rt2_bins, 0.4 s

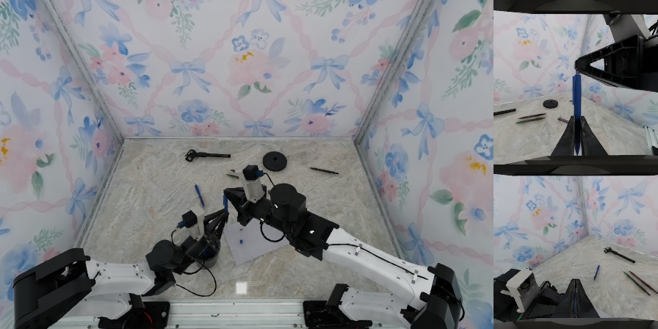R 237 20 320, 55 81 -18, 78 -58 -22, 4. L 216 36 243, 70 -68 23, -71 -67 20, 9. Camera -126 -18 888, 63 -1 -78, -1 -100 1

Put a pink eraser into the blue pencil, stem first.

0 128 128 128 127 128 128 189 128 128 128 128 128 128 255
